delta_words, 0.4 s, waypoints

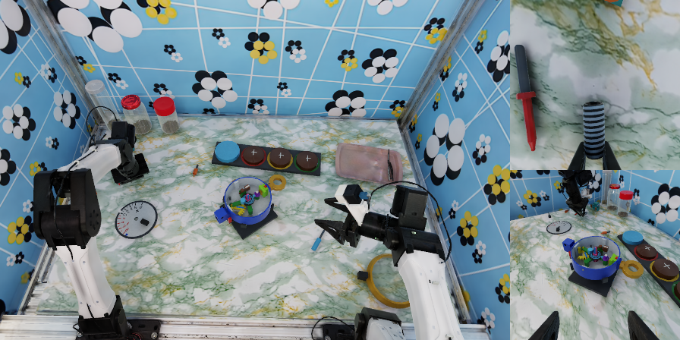R 172 671 336, -82 34 46, 49 0 87, 58. L -385 856 559, -16 94 30, 90 1 44, 15. Camera 884, 1 83 56, 100 -1 0

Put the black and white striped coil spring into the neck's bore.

R right 0 close 1 L right 119 up 67 near 56 tipnear 1 cw 31 close 15
